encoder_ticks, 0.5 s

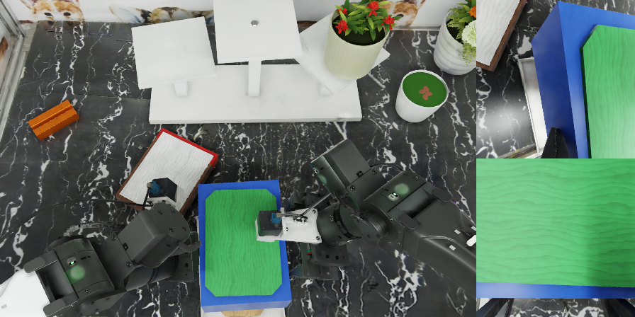R joints 37 76 57 -52 -27 -52, 174 -72 130, -6 52 -85, 100 7 -2, 87. L joints -56 59 44 -41 -2 -55, 163 85 136, 36 -43 -83, -8 -90 43, 0. Camera -17 6 836, 44 1 -90, 2 -100 -1
2471,2917,2695,1452,1746,1456,87,1413,2722,2550,1587,2023,1426,0

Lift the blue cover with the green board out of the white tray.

2302,2919,2729,1418,1670,1333,88,1480,2932,2700,1727,2165,1566,0
